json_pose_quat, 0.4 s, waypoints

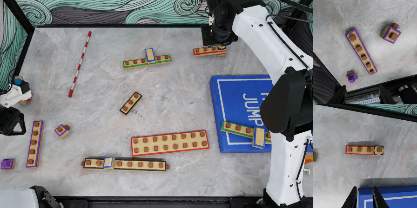R 521 -190 157, 45 -12 -88, 6 -98 16, 26. L 217 414 131, -6 -2 -100, -34 -94 4, 51. Camera -3 7 717, 45 0 -89, 0 -100 0
{"right": {"position": [0.521, -0.190, 0.157], "rotation": [0.073, 0.969, 0.047, 0.231], "gripper": 0.026}, "left": {"position": [0.217, 0.414, 0.131], "rotation": [0.017, 0.985, -0.171, -0.030], "gripper": 0.051}}

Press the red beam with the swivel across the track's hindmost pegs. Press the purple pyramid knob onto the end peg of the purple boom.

{"right": {"position": [0.570, -0.183, 0.089], "rotation": [0.078, 0.962, 0.031, 0.261], "gripper": 0.025}, "left": {"position": [0.174, 0.462, 0.080], "rotation": [0.015, 0.993, -0.038, -0.107]}}
